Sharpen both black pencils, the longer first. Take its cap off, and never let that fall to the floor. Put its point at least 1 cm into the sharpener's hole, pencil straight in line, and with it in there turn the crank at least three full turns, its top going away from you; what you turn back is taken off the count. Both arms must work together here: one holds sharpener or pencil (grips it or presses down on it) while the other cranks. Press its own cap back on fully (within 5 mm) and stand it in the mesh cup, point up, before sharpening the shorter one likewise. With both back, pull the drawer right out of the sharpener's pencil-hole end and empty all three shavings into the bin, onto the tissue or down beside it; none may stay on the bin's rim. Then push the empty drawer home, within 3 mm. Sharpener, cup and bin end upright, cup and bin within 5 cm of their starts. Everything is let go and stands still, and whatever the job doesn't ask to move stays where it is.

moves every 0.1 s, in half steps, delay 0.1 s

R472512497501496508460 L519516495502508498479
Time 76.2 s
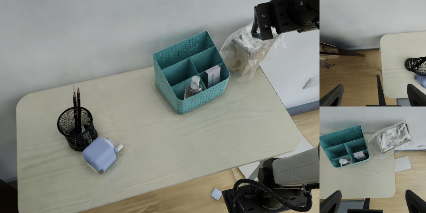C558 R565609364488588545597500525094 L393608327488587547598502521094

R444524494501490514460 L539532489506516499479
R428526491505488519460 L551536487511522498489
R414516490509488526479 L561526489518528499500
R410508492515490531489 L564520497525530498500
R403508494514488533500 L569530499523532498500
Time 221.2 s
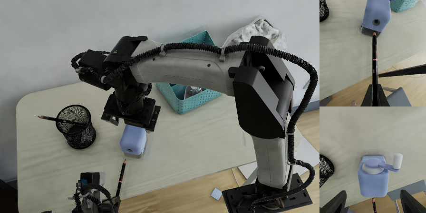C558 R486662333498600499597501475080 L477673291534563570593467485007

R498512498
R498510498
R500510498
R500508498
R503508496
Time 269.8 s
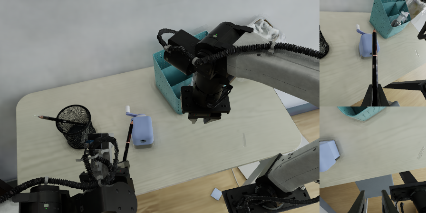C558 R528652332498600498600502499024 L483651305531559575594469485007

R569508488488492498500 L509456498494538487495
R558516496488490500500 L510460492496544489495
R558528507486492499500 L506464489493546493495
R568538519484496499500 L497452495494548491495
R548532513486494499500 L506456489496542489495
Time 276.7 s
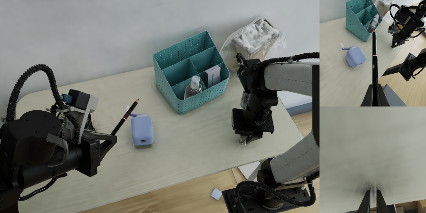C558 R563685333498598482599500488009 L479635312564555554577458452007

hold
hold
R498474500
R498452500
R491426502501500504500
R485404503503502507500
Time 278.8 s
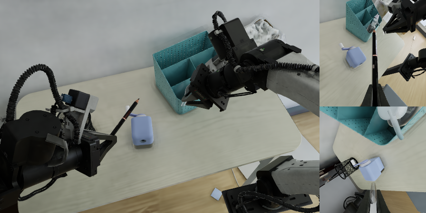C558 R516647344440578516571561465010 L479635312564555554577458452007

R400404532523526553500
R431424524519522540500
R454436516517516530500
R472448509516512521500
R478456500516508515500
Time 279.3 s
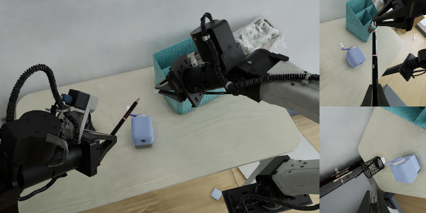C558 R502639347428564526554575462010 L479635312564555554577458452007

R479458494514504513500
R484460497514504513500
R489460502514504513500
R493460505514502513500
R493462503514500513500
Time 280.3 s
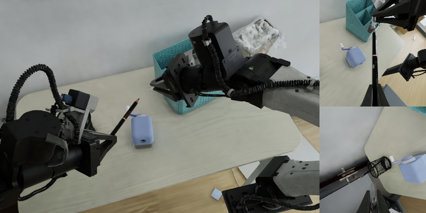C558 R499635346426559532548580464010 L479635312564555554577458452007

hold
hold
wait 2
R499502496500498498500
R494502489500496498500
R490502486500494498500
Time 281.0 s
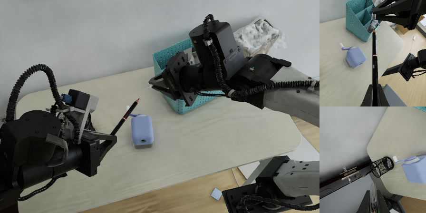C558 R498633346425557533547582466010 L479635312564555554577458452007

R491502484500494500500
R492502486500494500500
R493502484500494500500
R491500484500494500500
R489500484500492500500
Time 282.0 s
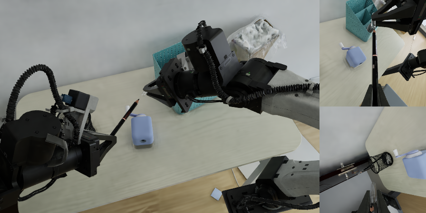C558 R495633342424557529550581470010 L479635312564555554577458452007

R483500468498486502500 L502496502
R483500468496490501500 L504494503
R485500471496492501500 L504494503
R485500471 L504494503
R488500475 L504494503
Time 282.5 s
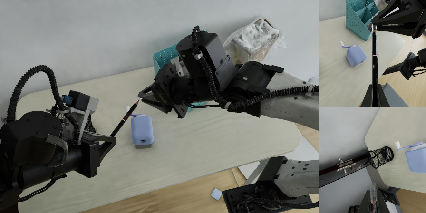C558 R492633337422557525551581472010 L479636312563556553577458452007

R490500478 L504494503
R490500476 L502494502
R490500478 L502494502
R491500480 L502496502
R491500480 L502496502
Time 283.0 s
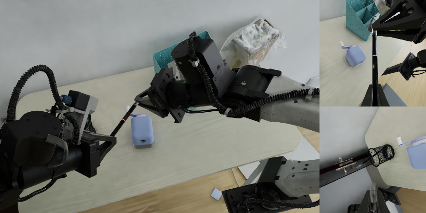C558 R490633334422557526551581472010 L479636312564556553577458453007

R491502480 L502496502
R493502482 L502496502
R495502485 L502496502
R495502485 L502496502
R495502485
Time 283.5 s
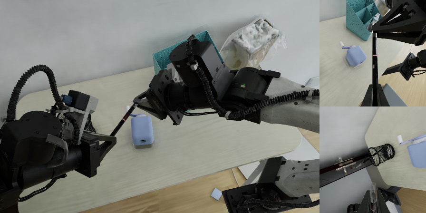C558 R490633333422557527550582472010 L479635312564556553577458452007

R495502485498494500500 L502496502
R495502485498494500500 L502496502
R495502485498494500500 L502496502
R494502487496494501500 L502496502
R496502487496494501500 L502496502
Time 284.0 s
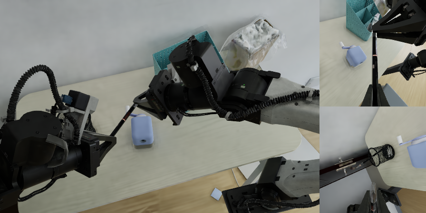C558 R490633333423557527550582472010 L479635312563556553577458452007

R496502487496494501500 L502496502
R496502487498494502500 L502496500
R496502487498494502500 L502496502
R496500487498494502500 L502496502
R496500489498494500500 L502496502
R496500489498494500500 L502494502
R496500489498494500500 L502494502
R496500489498494500500 L502496502
R496498489498494500500 L502496502
R496500489498494500500 L502494502
R496498489498494500500 L502494502
R496498489498494500500 L502496502
R496498489498494500500 L502496502
R496500489498494500500 L502494502500500498529
R496498489498494500500 L502496502500500498529
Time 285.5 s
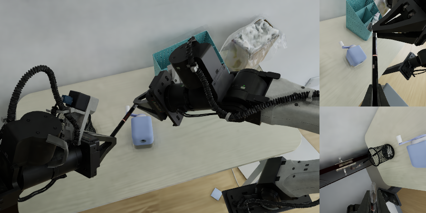C558 R490633333423557527550582471010 L479636312563556553577458452007

R499500496 L500498502500500500520
R513502531505512497500 L496508497495500505500
R515502537507516495500 L495514495495500507500
R514502535507516495500 L493514495495500507500
R511502528507512495500 L479504482495500507500
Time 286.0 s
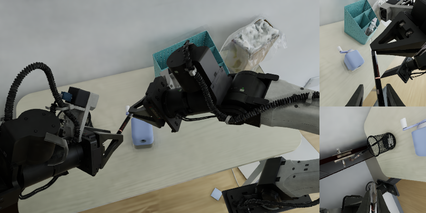C558 R487633327419556518551582473010 L480633313565552555576457451034

R508502522505510497500 L467494471495500505500
R505500515505508497500 L453478459495500505500
R502500509 L444466449
R487494514513502494500 L440466440495500505500
R474486522522498490500 L437476433493500507500
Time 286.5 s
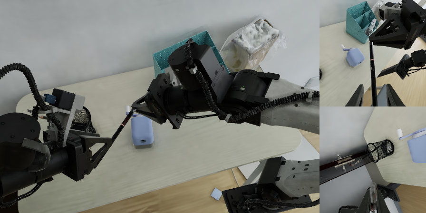C558 R489634331422558524551581472010 L475627308566551555575457450034

R472486521522498492500 L451496448492500509500
R461478523530496489500 L457506456490498510500
R454478526537496485500 L463510461490498510500
R443470534544494482500 L471512470490496508500
R442470540548496480500 L477512482493496507500
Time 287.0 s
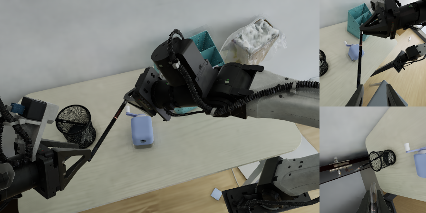C558 R485632336426560532557580483010 L468621300566551554575458449034

R447472543551496479500 L482514489493494505500
R445474543553496477500 L485510493493496503500
R443470544553496477500 L489510494495496503500
R441468544555498480500 L489508494496496501500
R441464546554498482500 L491506494
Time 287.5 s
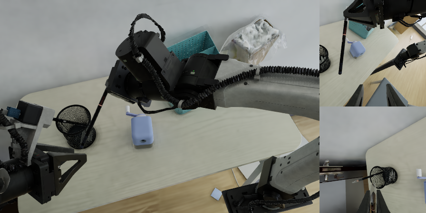C558 R474629344435559548571570509010 L466622298565554554576458450034

R439462546554496482500 L494504497
R437458545554496484500 L498504498
R439458542552496485500
R452464530542498492500
R457468525536498492500
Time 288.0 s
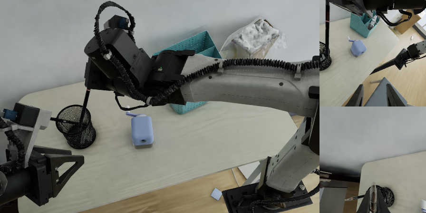C558 R465625353443552563580552529010 L465622297564554554577458452034

R460468521531498496500
R456468518529498497500
R459472513525496498500
R464476508520496500500
R469484504516498501500
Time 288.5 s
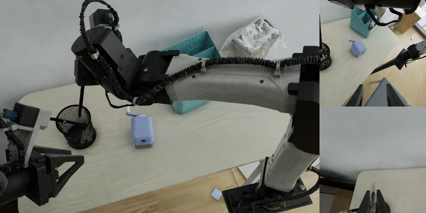C558 R460623357446546570583541538010 L465622297564554554577458452034

R471492503513498505500
R471498503511498504500
R471502501511498504500
R476504498508498503500
R478506496505498505500
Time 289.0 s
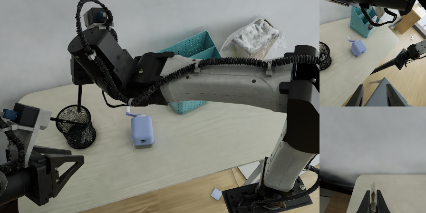C558 R459622359446542573584537540010 L465622297564554554577458452034

R481506492503498505500
R481508492
R483510493
R483510491
R485510491
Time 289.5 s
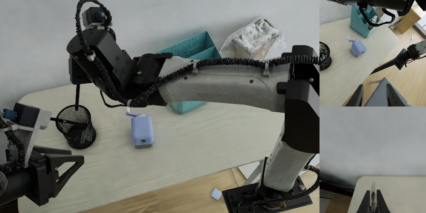C558 R458621359446540574583537541010 L465622297564554554577458452034

R491510494
R498508500
R502506500
R502504500
hold
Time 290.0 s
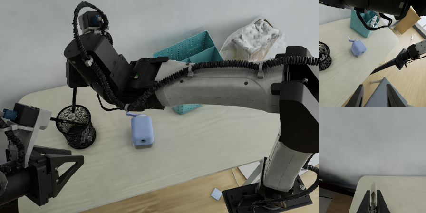C558 R456623358444539573582538542010 L465622297564554554577458452034

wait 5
R499518494498498500500
R496536487496498497500
R496556487
R492562488
R491562492
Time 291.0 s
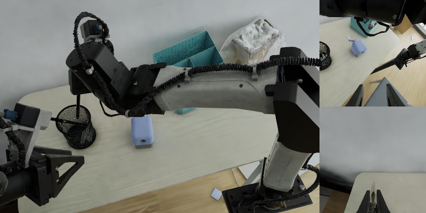C558 R456628357445541573583536542010 L465623297564554554577458452034

R489554494499500508500
R487542492500500510500
R484534487500500510500
R483530485500502510500
R484532485500502510500
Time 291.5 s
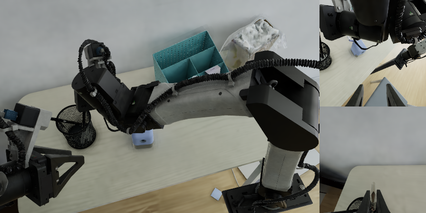C558 R456642355446544572584534543010 L465623297564554554577458452034

R486530487500502510500
R488526488500502510500
R489510492500502510500
R495510493
R499510496
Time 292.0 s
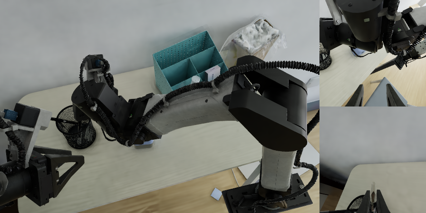C558 R453648353444540572582537543010 L465623297564554554577458452034

R501510496
R499510496496502499517
R501510496496502499517
R499508496496500499511
hold
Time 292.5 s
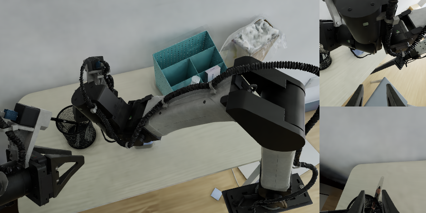C558 R453648352444540573582537543025 L465623297564555554577458452034

hold
hold
hold
hold
R508488489
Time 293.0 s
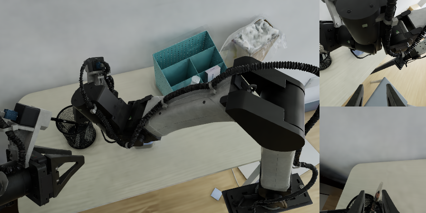C558 R453649352444541572582538542025 L465623297564554554577458452034

R516476479
R524464468
R534448461
R535434466503502507500
R536434472505504507500
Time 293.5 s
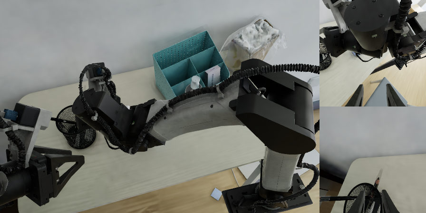C558 R455650347444544570583536543025 L465623298564554554577458452034

R529452487503506505500
R523470496504506503500
R516480503
R514478503
R512478502
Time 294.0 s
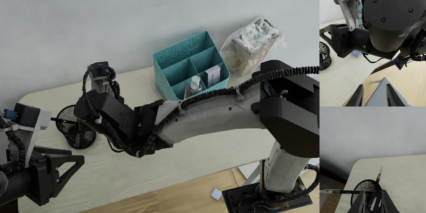C558 R458644344444543571583536543025 L465623298564554554577458452034

R512478502
R510478502
R506480501
R502488500
hold
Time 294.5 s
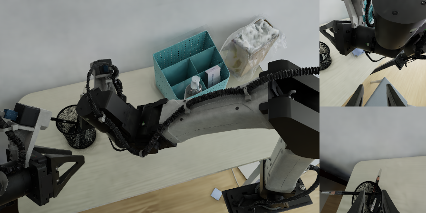C558 R460641344445541573583537542025 L465623298564554554577458452034

hold
hold
R515516486499500496540
R529528475499502492540
R544538459503504486532 L494496497502506502492
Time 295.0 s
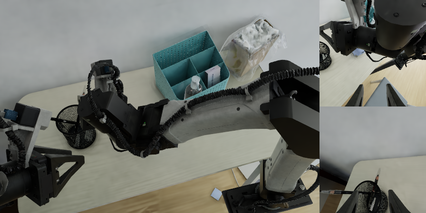C558 R461643343445541573583536542054 L465623298564554554577458452034

R551536453505508485511 L489492492505512505492
R553532457505510485506 L488490488505518507484
R557530456505512483500 L490490488508526510484
R561530454506514481500 L493492484510534512487
R562530450506514479500 L497492483510538512491
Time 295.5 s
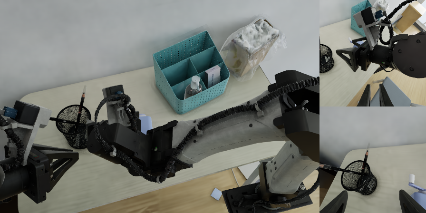C558 R469650332451545574587527542076 L463623299564555554576462448011

R566536453506516477500 L519508497512544514493
R571542456507516475500 L539524511512546514500
R574546461507516475500 L551532524512546514500
R576556471506516477500 L557536535515542509500
R574562483506516477500 L557534541515538505500
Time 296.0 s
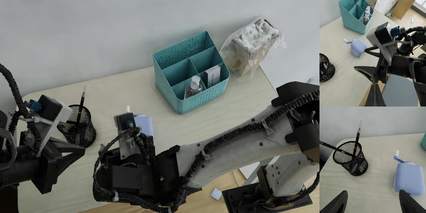C558 R479656319458549577591516539076 L467629303567561542568472432000

R575572491506516477500 L559530545518536501500
R558560496508512479500 L546512535516528499500
R553564502508510479500 L546512539517526497500
R550564505508510481500 L547514541517526497500
R552570505508508479500 L554526551514528499500
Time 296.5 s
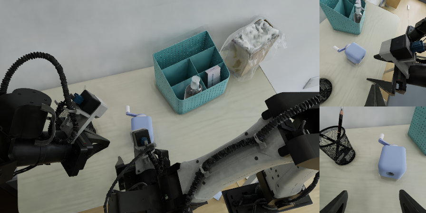C558 R488665316466551579594510534076 L476638312569564534558479421000

R542556506508506481500 L542518538513524498500
R528546513507504485500 L541512542514524499500
R516540523508504489500 L544506549519528497500
R515546531508504489500 L552514560516530499500
R509538526508502489500 L542500550517526497500
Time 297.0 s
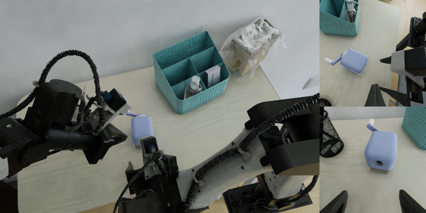C558 R493672316470552580594505532076 L483648319569567527550483415000

R504534531506502491500 L538492556519530497500
R498530532505502493500 L533490561521534498500
R500534535506502491500 L532498567518536499500
R501530527506500489500 L521496540513528498500
R501522516504498489500 L509494528513530498500
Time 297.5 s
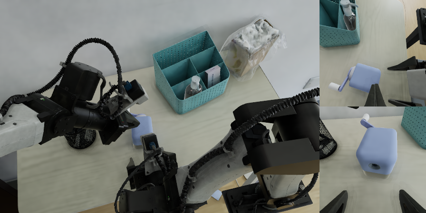C558 R493677321471551581595505531076 L490655332569569521536492407000

R502518511504498489500 L504490525510530500500
R506518509502500488500 L499496528508528501500
R508520510502502488500 L495502515502524502500
R510520510502502488500 L494510497496520501500
R508516510502500490500 L496512489494516501500
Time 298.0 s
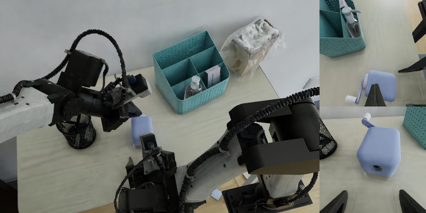C558 R493679321471550581595504531076 L491656339570568519524502403000

R505508505501500494500 L498512487492512499500
R502502502 L498512489492510499500
L498514489490508498500
L498516489490506498500
L498512491492506497500
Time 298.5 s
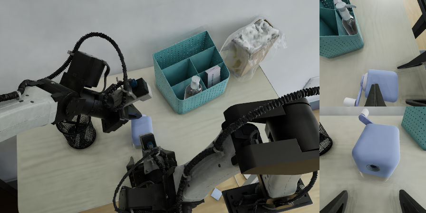C558 R494680322473551582595500531076 L491659339570569517521503402000

L498506491492506497500
L496504491492506497500
L496506489492506497500
L496504489492506497500
L496504489491504496500
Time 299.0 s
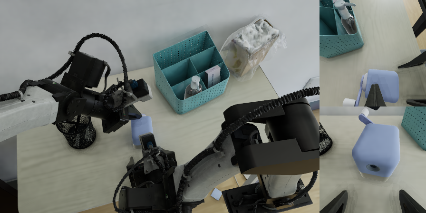C558 R494680322473551582595500531076 L491660339570569517520503402000

L498506489492504497500
L498506489492504499500
L498504489494502499500
L497504493
L497502495
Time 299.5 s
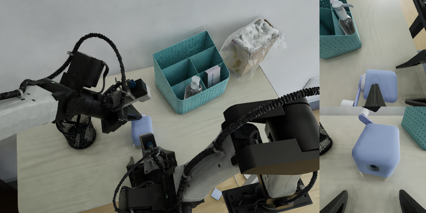C558 R494680322473551582595500531076 L491660339572568514518501402000

L497504495
L497502495
hold
hold
hold
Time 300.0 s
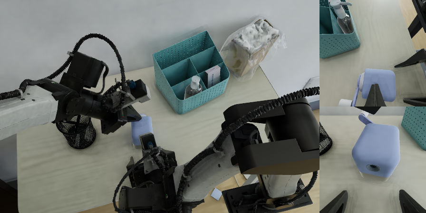C558 R494680322473551582595500531076 L490660338572568513518499402000

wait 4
R497502504500508500500 L501502506502506500500
R495504507500514500500 L504506511502514500500
R490504510500522500500 L505510515500520500500
R485498514502526502500 L511512518502524498500
R491498517504524501500 L512512514503520496500
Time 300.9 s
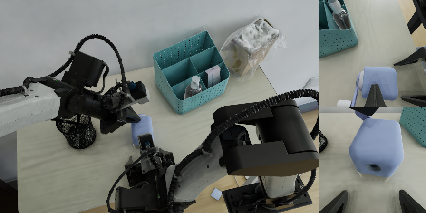C558 R492682323478552583597499526076 L490663339571570508514498401000

R502498521504520499500 L511512506505516497500
R507496518507514497500 L509508504505510497500
R505492519506512499500 L509504508505508497500
R497490518506510499500 L509508508503506496500
R496490520506508501500 L509512508503504496500
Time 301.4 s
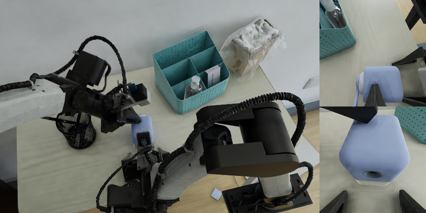C558 R492684325487553584599499517076 L490666339571570504508498400000

R494490519506508501500 L509518508
R494490519506508501500 L509524508
R493488515506506501500 L507524507
R494488511506504501500 L505524505
R495488507506504499500 L501524504
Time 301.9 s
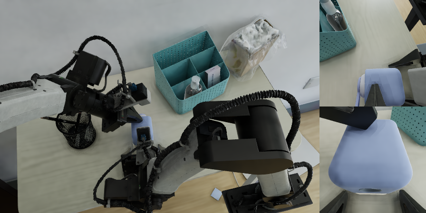C558 R492684329491553584599499512076 L491665339573568504507499400000

R495488505506502499500 L502524502
R495488505506502501500 L500524500
R497488504506502501500 L496524499499500506500
R495488503506502501500 L492524497497500508500
R497490504 L491522496497498508500
